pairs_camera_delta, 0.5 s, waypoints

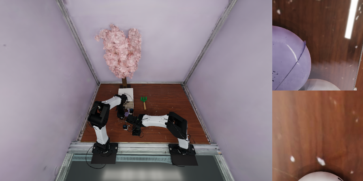R -8 358 821, -17 63 76, 1 -77 64, 70. L -138 254 893, 2 78 63, 5 63 -77, 48. Camera 876, -1 -64 -77

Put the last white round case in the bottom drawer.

R: position x=+0 y=+0 z=+0 grip=-25 | L: position x=-5 y=-25 z=-34 rotation rx=-0.2 ry=-1.4 rz=-0.9 grip=+15
